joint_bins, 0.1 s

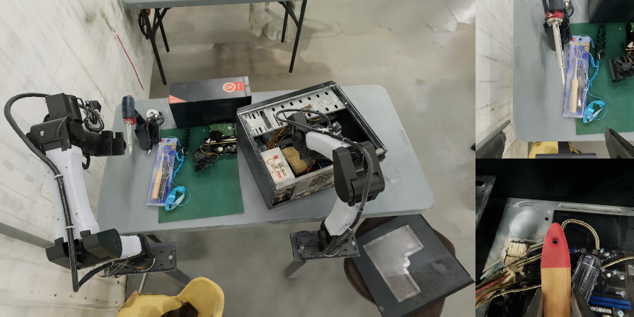R joints 12 99 59 -36 43 73, 357 -353 78, 32 -62 -71, -91 -40 -6, 24. L joints 13 77 98 -85 7 12, 268 355 307, 46 -1 -89, -1 -100 0, 92. Camera -187 -2 979, 50 -3 -87, -7 -100 -1

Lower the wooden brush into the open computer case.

128 129 127 130 128 128 0 128 128 128 128 128 128 255
